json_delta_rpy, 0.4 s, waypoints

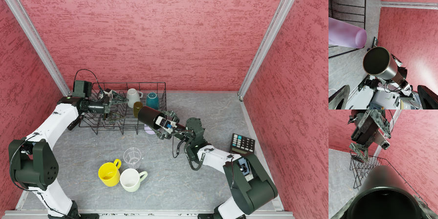R 359 -29 233, 52 85 0, 74 -45 50, 79. L 398 110 259, 13 -95 -29, 13 -28 95, 98. Camera -107 -58 879, 63 -1 -78, 0 -100 1

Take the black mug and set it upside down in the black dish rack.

{"right": {"position": {"x": -2.0, "y": 14.0, "z": 46.0}, "rotation": {"roll": 5.3, "pitch": -10.8, "yaw": 3.5}, "grip": 0.38}, "left": {"position": {"x": -14.0, "y": 2.0, "z": 22.0}, "rotation": {"roll": -6.2, "pitch": 1.9, "yaw": -0.9}}}
